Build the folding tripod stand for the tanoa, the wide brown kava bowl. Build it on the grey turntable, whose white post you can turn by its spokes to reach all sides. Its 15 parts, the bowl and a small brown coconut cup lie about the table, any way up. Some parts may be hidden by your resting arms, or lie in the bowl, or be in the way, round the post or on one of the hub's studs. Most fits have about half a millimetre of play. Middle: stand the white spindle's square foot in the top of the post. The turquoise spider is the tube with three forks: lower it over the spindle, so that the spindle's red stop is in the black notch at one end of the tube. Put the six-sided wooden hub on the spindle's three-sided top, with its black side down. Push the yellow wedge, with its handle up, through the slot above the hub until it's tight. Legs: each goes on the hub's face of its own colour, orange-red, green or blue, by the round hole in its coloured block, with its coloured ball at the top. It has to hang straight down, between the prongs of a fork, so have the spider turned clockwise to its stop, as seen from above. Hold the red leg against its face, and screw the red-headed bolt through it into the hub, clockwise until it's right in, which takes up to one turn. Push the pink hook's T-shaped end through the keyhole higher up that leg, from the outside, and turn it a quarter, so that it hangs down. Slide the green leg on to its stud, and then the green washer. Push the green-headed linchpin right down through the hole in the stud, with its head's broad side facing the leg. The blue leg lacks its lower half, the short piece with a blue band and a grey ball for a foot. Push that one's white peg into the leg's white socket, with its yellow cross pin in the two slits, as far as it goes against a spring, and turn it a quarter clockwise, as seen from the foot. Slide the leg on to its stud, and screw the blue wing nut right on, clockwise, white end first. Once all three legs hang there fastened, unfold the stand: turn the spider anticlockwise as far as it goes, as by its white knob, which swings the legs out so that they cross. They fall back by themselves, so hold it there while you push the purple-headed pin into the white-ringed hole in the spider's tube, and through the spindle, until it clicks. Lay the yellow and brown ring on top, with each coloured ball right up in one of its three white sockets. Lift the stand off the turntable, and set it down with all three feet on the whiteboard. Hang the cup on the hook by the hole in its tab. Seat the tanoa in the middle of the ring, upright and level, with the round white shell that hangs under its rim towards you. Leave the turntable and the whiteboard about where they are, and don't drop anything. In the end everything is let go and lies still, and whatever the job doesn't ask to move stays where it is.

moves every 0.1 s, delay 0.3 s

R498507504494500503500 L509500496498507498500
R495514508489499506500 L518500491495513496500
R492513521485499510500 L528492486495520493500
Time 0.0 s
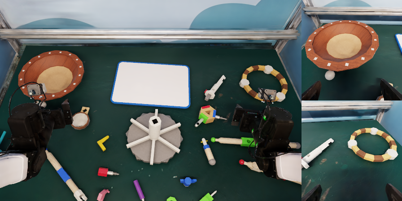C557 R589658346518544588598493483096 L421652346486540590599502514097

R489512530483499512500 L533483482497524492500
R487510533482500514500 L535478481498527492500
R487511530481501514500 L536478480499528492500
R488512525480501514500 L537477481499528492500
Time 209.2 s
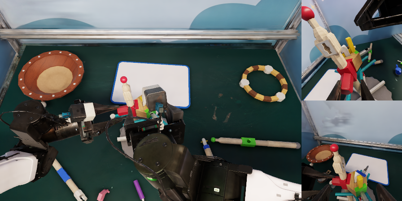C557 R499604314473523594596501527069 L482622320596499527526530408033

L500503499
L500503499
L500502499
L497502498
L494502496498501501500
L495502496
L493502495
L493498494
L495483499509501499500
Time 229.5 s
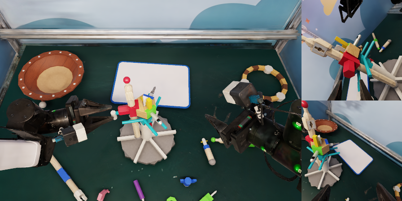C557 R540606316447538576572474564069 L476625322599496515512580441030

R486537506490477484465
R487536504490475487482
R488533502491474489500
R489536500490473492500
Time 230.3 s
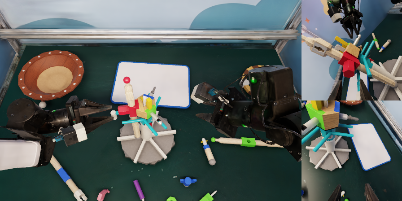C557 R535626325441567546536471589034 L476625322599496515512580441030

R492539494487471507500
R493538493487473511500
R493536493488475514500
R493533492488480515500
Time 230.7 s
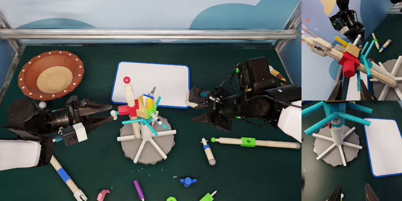C557 R533639329435573523513481597034 L476625322599496515512580441030

R494528492489485515500
R494518491491490514500
R494514490492493512500
R493511490492495511500
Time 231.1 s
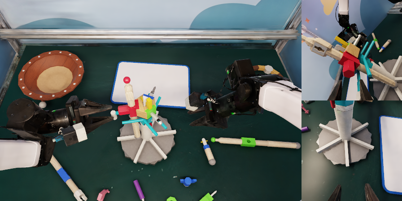C557 R533653332428569502493491599034 L476625322599496515512580441030

R493511491491496509500
R494511491491497508500
R496508491492498507500
R494506489492499507500
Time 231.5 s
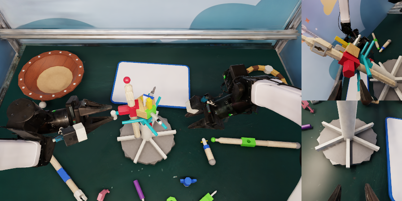C557 R532659332423564494487493599034 L476625322599496515512580441030

R493505489492500506500
R491506488492500505500
R490508486491500505500
R492508485490500504500
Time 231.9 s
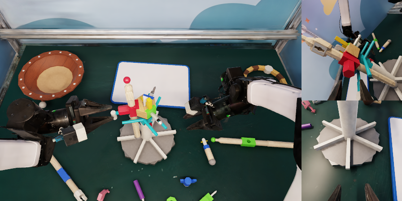C557 R531661333422562492485494599034 L476625322599496515512580441030

R493508483489499504500
R494508482489499504500
R495507483490499504500
R495505483490499504500
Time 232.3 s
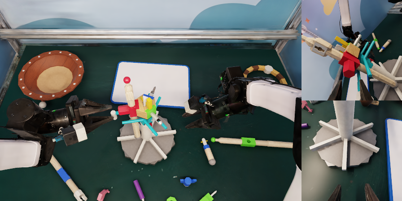C557 R531661334421561494486492599034 L476625322599496515512580441030

R494505483490499504500
R495505484491500503500
R497503487492500502500
R499501492495500501500
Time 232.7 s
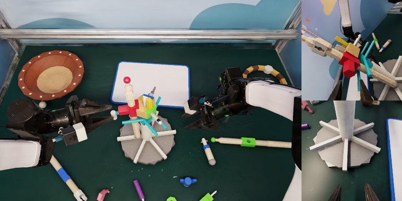C557 R530662333420560492486493599034 L476625322599496515512580441030

R500499497
hold
hold
hold
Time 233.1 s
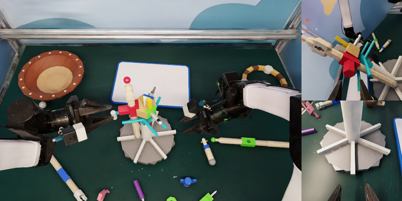C557 R529663330419558488485500599034 L476625322599496515512580441030

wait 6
R493504504502501500500
R487508506503502500500
R487509506503502500500
R487511502
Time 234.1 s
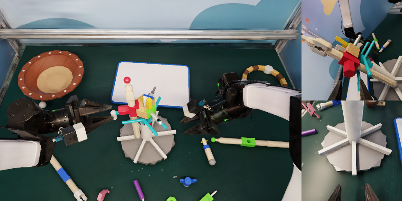C557 R529663329419557487485501599034 L476625322599496515512580441030

R490511501
R491511500501501500500
R491511500
R492510500501500499500
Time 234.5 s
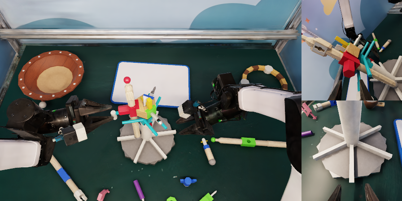C557 R525665330419557489486500599034 L476625322599496515512580441030

R493510499
R495509499
R495510499
R495511498500500499500
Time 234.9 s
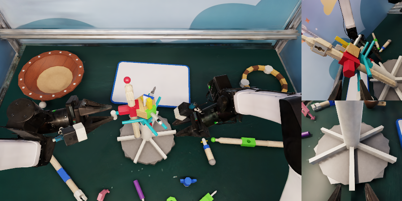C557 R522666329418557489486500599034 L476625322599496515512580441030

R496510498
R497508499
R499506500
R500506501
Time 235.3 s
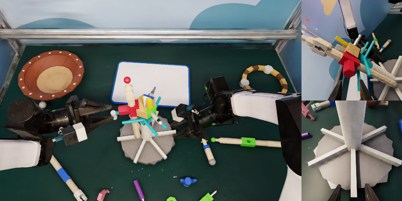C557 R521668328418557488486502599035 L476625322599496515512580441030

R500506500
R500506500
R500505500
R500504500
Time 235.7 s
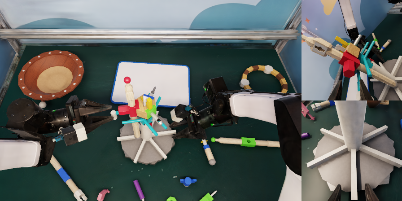C557 R520668328418557487486502599035 L476625322599496515512580441030

R501503501
R501502501
hold
hold
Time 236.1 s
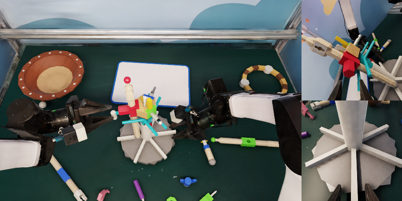C557 R520669328419557488486501599035 L476625322599496515512580441030

hold
hold
R500500500500500500465
R500500500500500500465
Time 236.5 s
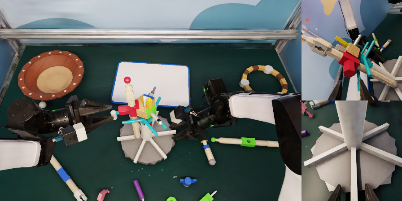C557 R520670328419557488486501599035 L476625322599496515512580441030

R501500501501500499485
R501500500500500499491
R501500500500500499491
R501500500500500499491
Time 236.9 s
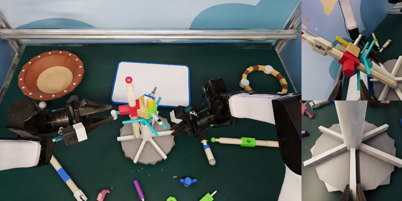C557 R520669328419557488486500599009 L476625322599496515512580441030

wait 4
R504500500
R508500499
R511500500
R512500499
R515500500
R518500500
R517500499
R519500500
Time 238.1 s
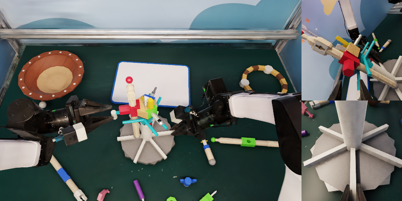C557 R520669328419557488485500599009 L476625322599496515512580441030

R521500501
R520500501
R518500501
R516500501
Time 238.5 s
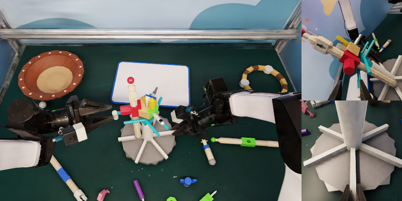C557 R521669328419557487484500599009 L476625322599496515512580441030

R515500501
R515500501
R515500501
R515500501
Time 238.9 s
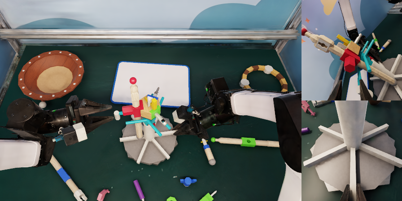C557 R522669328419557487484500599009 L476625322599496515512580441030

R515500501
R515500501
R515500501
R515500501
R515500501
R515500501
R515500501
R518500500
R520500500
R522500500
R523500500
R524500501
R524500502
R521500502
R518500502
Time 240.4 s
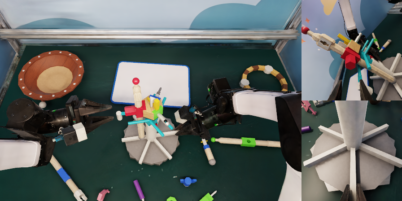C557 R524669328419557487484500599009 L476625322599496515512580441030

R516500502
R515500503
R515500503
R515500503
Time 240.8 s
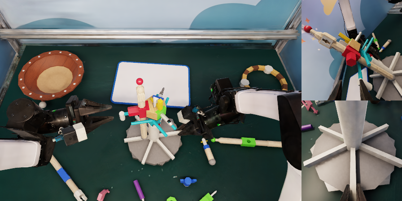C557 R526669328419557486483500599009 L476625322599496515512580441030

R515500503499503500491
R515500503499503500491
R515500502499503500491
R515500502499503500491
R515500502499503500491
R515500502499503500491
R515500503499503500491
R512500503499503500491
R509500503499503500491
R508500503499503500491
R505500502499503500491
R502500501
R502500500
R502500500499503500523
R502500500499502500523
R502500500499502500518
R502500499
R502500499
R502500498
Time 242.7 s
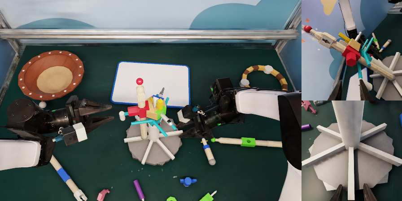C557 R526669329419558487484500599030 L476625322599496515512580441030

R501500498
R501500498
hold
hold
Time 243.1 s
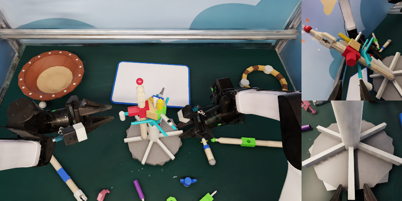C557 R526670328419557487485501599030 L476625322599496515512580441030

R499497502
R498495504
R498495503
R497495503
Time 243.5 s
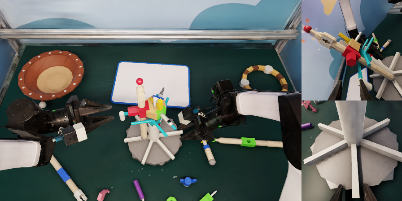C557 R527671327420559487486503599030 L476625322599496515512580441030

R498495503
R498495503
R498495504
R498495503
R498496502
R498497500
R499498500
hold
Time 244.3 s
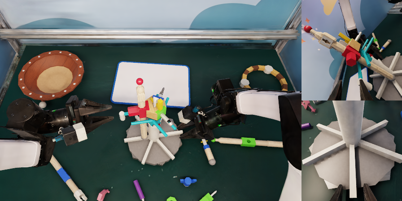C557 R527670328420558487486502599030 L476625322599496515512580441030

hold
hold
hold
R504498498 L499501498492499499500
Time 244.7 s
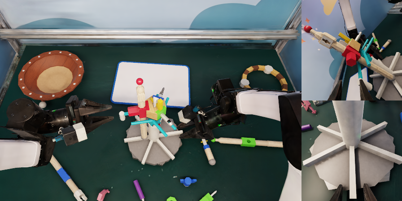C557 R526670328419557487486502599030 L476625322599496515512580441030

R508495497499499500500 L499502497484498498500
R513492496 L498504493476497498500
R516490496 L497507490471496498500
R519487496497500499500 L497509487468496499500
R520486496496500499500 L498511486466496499500
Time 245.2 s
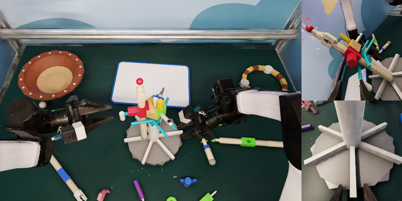C557 R527669328419557487485501599030 L476624321599496515513576437030

R521479496497504499500 L498513487465495500500
R522475494497507499500 L497515487465495501500
R519467487493513500500 L497516489467495502500
R516464480488518500500 L497517488469495502500
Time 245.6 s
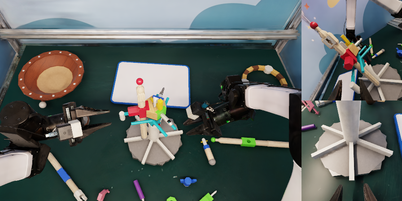C557 R533665330419557489486500599030 L476623317598499518516559421030

R510477479486516500500 L498519492475496502500
R508477478484518502500 L498518491476496502500
R508478477483521503500 L498518490477496503500
R507485480485518502500 L498514491481497502500
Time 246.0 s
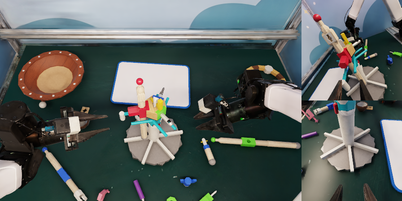C557 R538653329418557499498499600030 L475623313597504522519539410030

R506478482487520504500 L499512490481497503500
R506476483486522505500 L499512490480497503500
R506484484487518505500 L499509492484498503500
R506479485488520506500 L499506491484498503500
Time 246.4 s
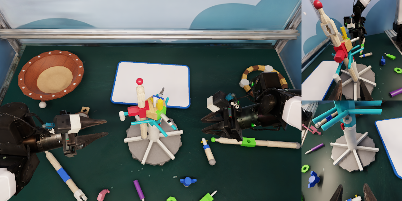C557 R540644322417555508515508599030 L474625311596510525522523405030

R506478484487522508500 L499507490482497504500
R505487486488518507500 L499506491486498503500
R505481487493517507500 L499506489484497504500
R505480488494516508500 L498508488481496505500
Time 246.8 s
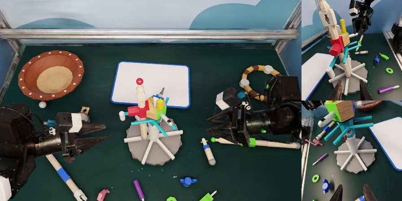C557 R542635316417552519532517593030 L473627308595517526525508404030

R505482486494516508500 L498508486478495507500
R505482489494515508500 L497508484476494508500
R504493497493510506500 L496512482474493510500
R503503503493507504500 L495514480473491511500
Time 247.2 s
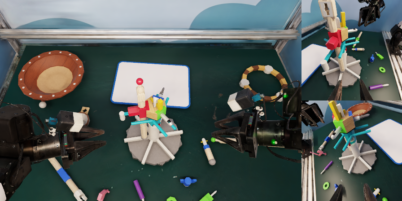C557 R543627310417547531545522587030 L472628305593524527529495404030

R503508505494504502500 L494515480473490512500
R502508505496503501500 L493515480473489513500
R502507505497503500500 L492515481474488514507
R502508505498502500500 L492515481475488515507
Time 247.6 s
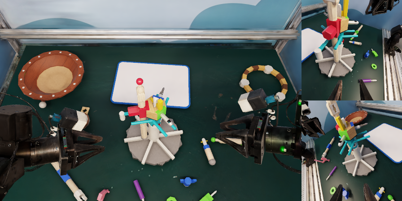C557 R544621307417543536550527582030 L472629301589538527537478410030

R502507505 L491516481477487517500
R502505504 L490516482479486518500
R502502503 L488517483481485519500
R501500502 L487517484482483520500
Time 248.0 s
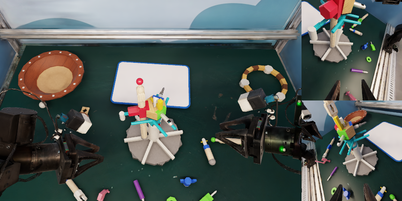C557 R544623307417543536551530580030 L470632295580555525549464420036

R501501501 L487517485484482521500
L486517486486481521500
L486518487489480522500
L485519488491480523500
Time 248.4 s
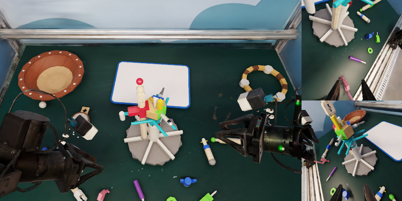C557 R544623308418543537552530580030 L469636289566572522564462433036

L486520488494480523500
L487520489497480523500
L489521489500483522500
L492520490501486520500
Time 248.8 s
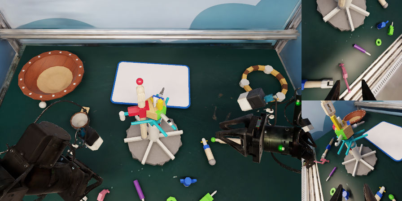C557 R544623308418543537552530580030 L468641283547586520579470446036

L491515496502488514500
L491515498502491512500
L492514498503493510500
L493517495502496511500
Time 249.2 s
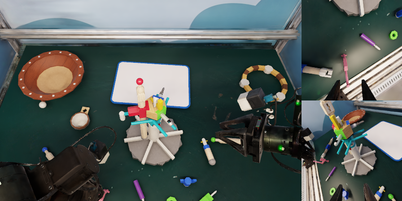C557 R544623308418544537552530580030 L468647277527594521587485453036

L492517496501497510500
L491516499501497509500
L491515500501498508500
L493516499501499507500
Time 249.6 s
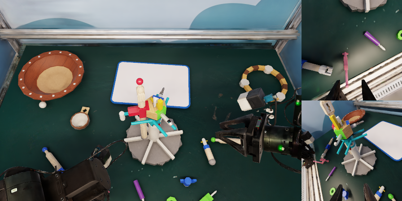C557 R544623308418544537552530580030 L468649275520595524590492457036

L494516500501500507500
L494516500501500506500
L495512501501500505500
L495509501501500505500
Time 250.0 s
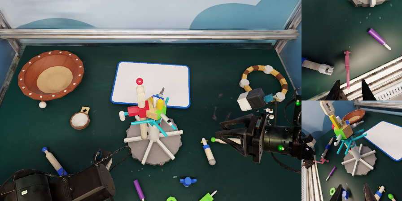C557 R544623308418544537552530580030 L467652275516596524591495458036

L495507501501500505500
L494507501501500505500
L494506501501500504500
L494506501501500504500
